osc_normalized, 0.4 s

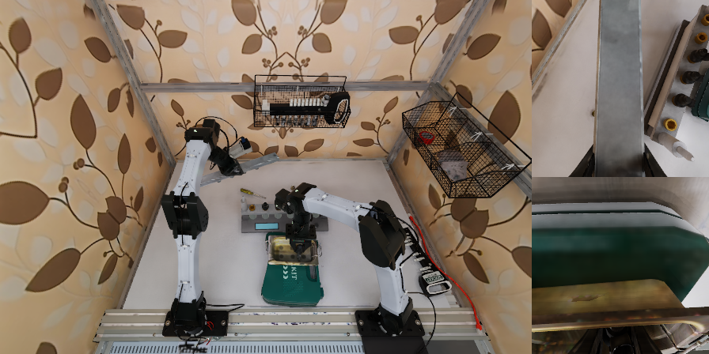R 219 -37 83, -29 0 -96, -8 -100 3, 26. L 482 186 223, 22 -52 -82, -91 -42 3, 38. Camera -144 71 879, 67 1 -75, 0 -100 -1

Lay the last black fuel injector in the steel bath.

[-0.022, 0.003, -0.027, -0.005, 0.009, -0.005, 1.00, 0.000, 0.000, 0.000, 0.000, 0.000, 0.000, 1.00]
